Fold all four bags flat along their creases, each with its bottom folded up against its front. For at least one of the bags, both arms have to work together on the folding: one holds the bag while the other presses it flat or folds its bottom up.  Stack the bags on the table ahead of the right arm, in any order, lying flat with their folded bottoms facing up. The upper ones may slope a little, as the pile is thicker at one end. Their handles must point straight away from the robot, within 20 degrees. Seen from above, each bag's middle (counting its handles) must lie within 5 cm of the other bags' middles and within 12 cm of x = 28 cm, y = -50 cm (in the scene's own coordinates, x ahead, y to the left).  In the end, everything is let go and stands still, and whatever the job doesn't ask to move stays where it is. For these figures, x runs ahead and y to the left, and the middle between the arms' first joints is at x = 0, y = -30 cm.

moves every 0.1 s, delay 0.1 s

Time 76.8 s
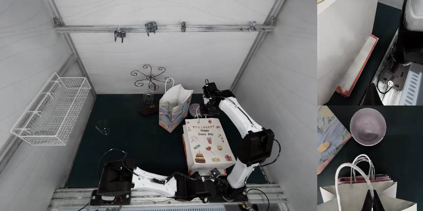C549 R571676382506594532600494499003 L558694293565567537548502412000

R505522484499501498498 L499500515
R505520488501500498498 L499500517
R504520492 L500500517499503502500
R503521492501500498498 L500500516498503503500
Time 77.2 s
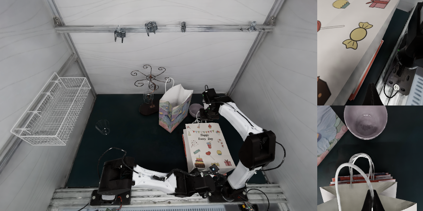C549 R572683379506594532600494498003 L558694298564567538550503413000

R503519493 L500499513498503503500
R503517493 L501499510497504504500
R502516494501500498498 L501499514496504507500
R502519494502500498498 L501501521495503509500
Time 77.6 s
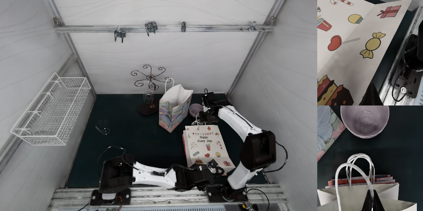C549 R572688378507594534600494497003 L558694302563569537549502413000

R502521493 L500506526494503511500
R501523492501500498498 L497510528493503513500
R501523491500499498498 L495515529492503515500
R500523489499499498498 L494519529492503516500
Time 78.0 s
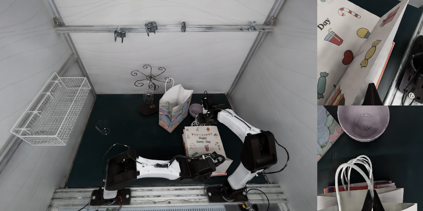C549 R573693380507592540600494496003 L559694310558575533549501413000

R500522488499499498498 L492524526492503516500
R501522487 L491528522491503517500
R501521487497499498498 L490530517491503516500
R501521486496499498498 L490529513491503515500
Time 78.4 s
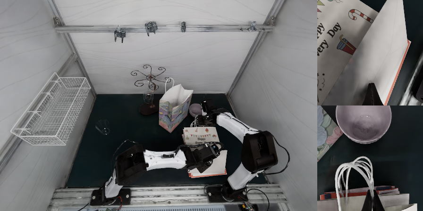C549 R573697381507589544600494496003 L560699320548583529549501413000

R501519485495499498498 L489523507493503512500
R501518484494499498498 L489522504494503511500
R501518484494499498498 L490520503494503510500
R501518483494499498498 L492520503494503509500
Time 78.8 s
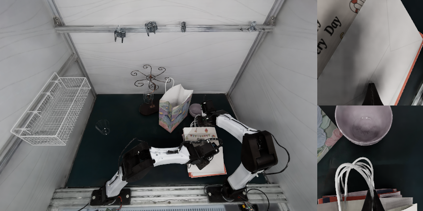C549 R573698382507588546600495495003 L560705323541588525549502413000

R501518483493499498498 L491516503495502507500
R501517482493499498498 L491515501496502506500
R502516482492498498498 L492514500496502505500
R502516482492498498498 L492516500496502505500
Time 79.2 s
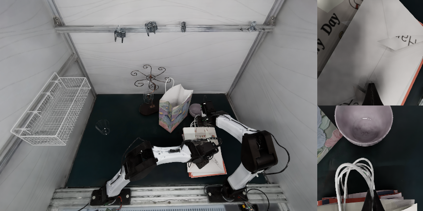C549 R572699382507588547600495495003 L559708325538589524549502413000

R502516482492498498498 L492518501496502505500
R502517482492498498498 L493519501496502506500
R502517482492498497498 L493520501495502506500
R502517481492498498498 L493518500495502505500
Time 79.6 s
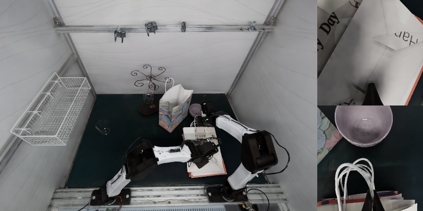C549 R573699383507587548600495495003 L560709325538590523548502413000

R501517481491498498498 L491516499495502505500
R501517480491498498498 L491516499496502506500
R501517480491498498498 L491516499496502506500
R501517480491498498498 L491516499496502506500
